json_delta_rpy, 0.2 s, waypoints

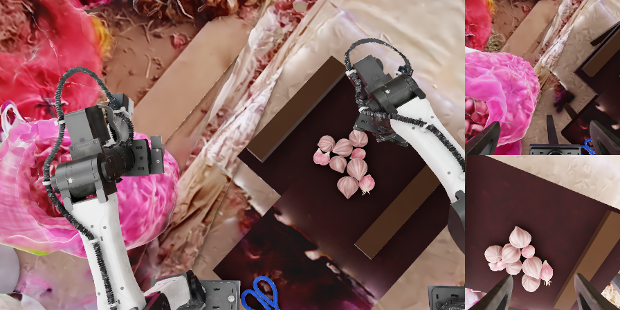R 359 -117 143, 10 -3 -99, -37 -93 -1, 64. L 272 360 324, 42 0 -91, 1 -100 0, 94. Camera 5 -15 1280, 25 19 -95, 3 -98 -19

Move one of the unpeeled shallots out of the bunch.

{"right": {"position": {"x": 9.6, "y": 29.5, "z": -21.8}, "rotation": {"roll": 0.9, "pitch": 2.9, "yaw": -4.1}}}
